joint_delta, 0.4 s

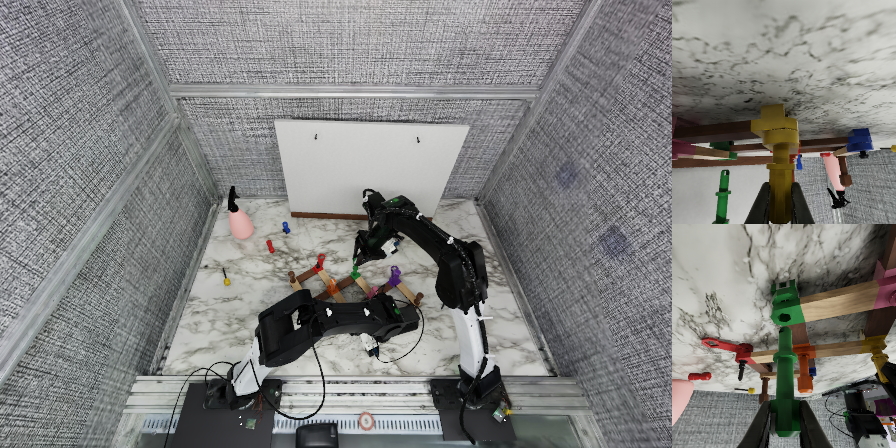R joints 28 127 116 -73 -30 101, 357 -12 118, -17 49 -86, -95 -33 0, 19. L joints -71 119 85 -67 -40 79, 214 10 66, 58 34 -74, -45 89 6, 14. Camera -124 59 886, 64 0 -77, 0 -100 0

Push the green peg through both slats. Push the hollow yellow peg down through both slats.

R500500500500500500487 L500503500501500500486
